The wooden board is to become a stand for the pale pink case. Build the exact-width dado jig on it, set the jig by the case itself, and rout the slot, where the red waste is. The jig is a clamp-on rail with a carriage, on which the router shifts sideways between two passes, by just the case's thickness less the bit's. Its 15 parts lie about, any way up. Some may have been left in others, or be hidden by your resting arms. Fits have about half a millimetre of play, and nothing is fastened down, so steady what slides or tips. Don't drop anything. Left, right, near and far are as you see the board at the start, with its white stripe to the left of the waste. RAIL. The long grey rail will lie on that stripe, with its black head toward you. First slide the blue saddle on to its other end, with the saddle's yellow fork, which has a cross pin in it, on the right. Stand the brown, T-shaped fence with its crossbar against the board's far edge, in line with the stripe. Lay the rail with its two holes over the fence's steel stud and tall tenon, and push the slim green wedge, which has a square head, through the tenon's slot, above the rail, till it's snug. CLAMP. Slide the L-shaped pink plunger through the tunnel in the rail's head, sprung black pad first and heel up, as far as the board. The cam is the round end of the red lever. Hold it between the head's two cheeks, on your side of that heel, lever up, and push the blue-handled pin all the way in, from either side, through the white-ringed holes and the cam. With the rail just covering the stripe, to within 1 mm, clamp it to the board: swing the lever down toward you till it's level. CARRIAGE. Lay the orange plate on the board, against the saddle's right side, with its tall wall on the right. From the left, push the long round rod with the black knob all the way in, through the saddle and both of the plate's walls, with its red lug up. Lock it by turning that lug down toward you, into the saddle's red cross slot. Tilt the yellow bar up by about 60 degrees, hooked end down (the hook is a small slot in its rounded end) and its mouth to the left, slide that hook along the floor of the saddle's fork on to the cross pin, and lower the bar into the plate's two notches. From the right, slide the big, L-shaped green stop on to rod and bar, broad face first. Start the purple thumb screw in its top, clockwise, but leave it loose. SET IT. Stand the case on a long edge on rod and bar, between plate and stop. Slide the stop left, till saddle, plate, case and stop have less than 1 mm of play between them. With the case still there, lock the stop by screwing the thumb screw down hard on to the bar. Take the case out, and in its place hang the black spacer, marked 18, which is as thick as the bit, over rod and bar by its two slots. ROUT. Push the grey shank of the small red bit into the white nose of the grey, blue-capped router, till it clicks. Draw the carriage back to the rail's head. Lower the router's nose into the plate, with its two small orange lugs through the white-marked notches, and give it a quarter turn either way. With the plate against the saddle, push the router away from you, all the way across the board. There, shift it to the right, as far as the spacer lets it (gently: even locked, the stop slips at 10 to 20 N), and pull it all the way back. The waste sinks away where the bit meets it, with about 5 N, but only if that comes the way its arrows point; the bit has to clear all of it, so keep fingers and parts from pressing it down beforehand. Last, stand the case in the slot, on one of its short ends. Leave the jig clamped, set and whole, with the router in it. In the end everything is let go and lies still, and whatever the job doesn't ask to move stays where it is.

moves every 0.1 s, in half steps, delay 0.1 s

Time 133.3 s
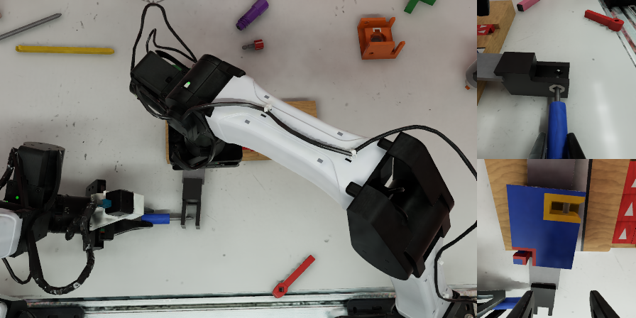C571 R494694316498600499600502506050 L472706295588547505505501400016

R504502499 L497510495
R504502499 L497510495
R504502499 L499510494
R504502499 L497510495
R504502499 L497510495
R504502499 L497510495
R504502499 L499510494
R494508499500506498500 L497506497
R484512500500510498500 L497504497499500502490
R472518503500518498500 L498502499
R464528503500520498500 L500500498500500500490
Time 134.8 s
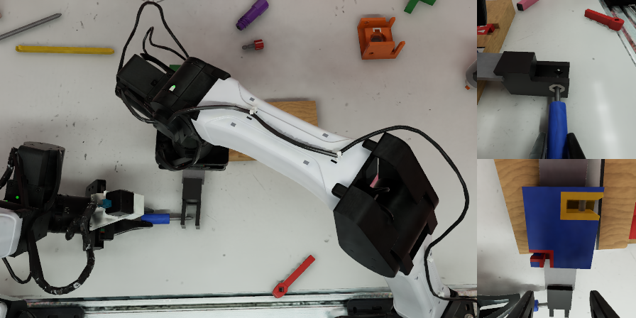C571 R489695316497600500600503497050 L472706295588547505505501400016

R497546503
R502550500497502495500
R502556500496502493500
R502556500496502493500
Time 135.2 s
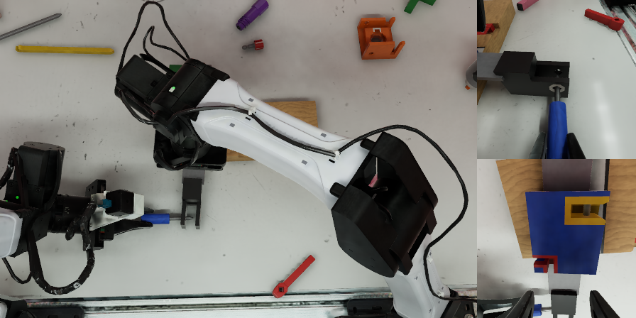C571 R488696316496600501600504496050 L472706295588547505505501400016

R500550500497502495500
R502544500
R504538499
R502534500
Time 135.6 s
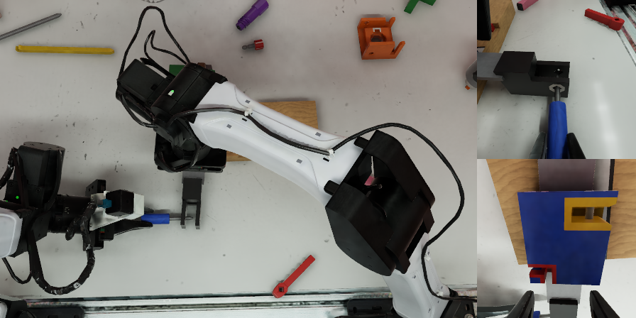C571 R488699316497600500600503495050 L472706295588548505505501400016

R503534497497500495500
R503530497497500495500
R503520497
R500508500
